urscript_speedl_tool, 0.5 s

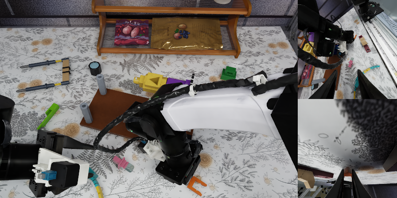R 97 576 187, 29 94 -20, 57 0 82, 18. L -113 435 171, 80 56 22, -11 50 -86, 49. Camera 590, 1 81 59, 100 -1 0

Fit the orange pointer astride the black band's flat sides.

speedl(in_tool([0.000, 0.001, -0.004, 0.00, -0.01, 0.00]), a=5) # right
rq_move(255) # right
speedl(in_tool([0.000, 0.000, 0.000, 0.00, 0.00, 0.00]), a=5) # left
rq_move(123) # left
